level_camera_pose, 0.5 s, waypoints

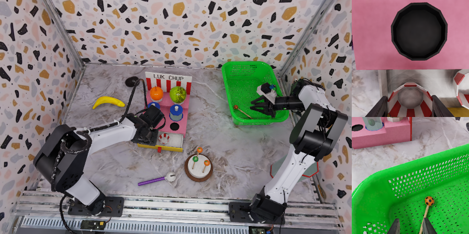R 359 724 513, -78 55 29, 34 -1 94, 26. L -110 804 383, 0 96 29, 99 4 -13, 48. Camera 843, 2 85 53, 100 -2 0
R590681378422555529534499594026 L472701346500596529599504487048

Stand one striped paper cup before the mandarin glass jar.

R590681378422555529534500594026 L476687358504594533599500486046
